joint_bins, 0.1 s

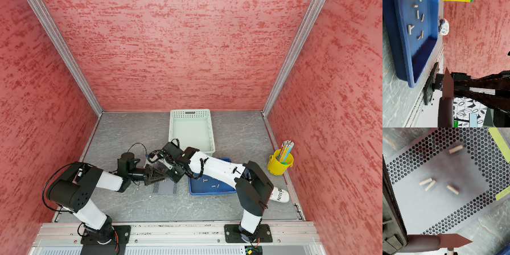R joints 54 100 77 -47 0 0, 234 18 103, 20 27 -94, 81 -59 0, 4. L joints -18 96 22 47 73 -65, 220 65 102, -5 -99 -14, 2 -14 99, 10. Camera -133 -58 888, 64 -1 -77, -1 -100 0

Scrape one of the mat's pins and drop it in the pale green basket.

126 127 128 126 128 128 0 128 128 128 128 128 128 0
